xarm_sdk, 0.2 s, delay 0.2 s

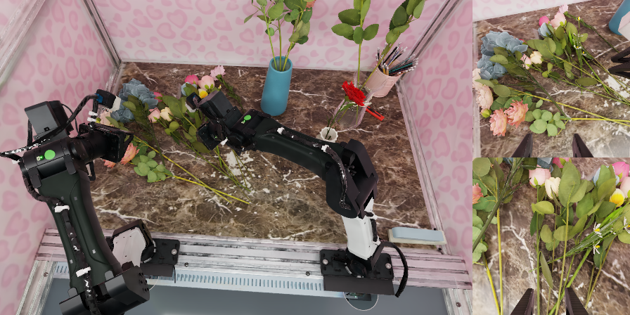R 326 150 158, 43 52 -74, 78 -63 1, 28. L 226 328 280, 70 -21 -68, -28 -96 1, 36. Camera -122 28 871, 46 3 -89, 6 -100 0
right.set_servo_cartesian([326.3, 150.4, 158.1, 179.5, -42.4, 51.5])
right.set_gripper_position(264)
left.set_servo_cartesian([226.1, 327.8, 279.5, 179.3, -47.0, -15.6])
left.set_gripper_position(334)

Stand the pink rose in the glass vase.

right.set_servo_cartesian([329.4, 192.9, 115.8, 180.0, -34.6, 54.6])
right.set_gripper_position(251)
left.set_servo_cartesian([207.9, 332.7, 280.8, 179.6, -44.3, -19.7])
left.set_gripper_position(341)
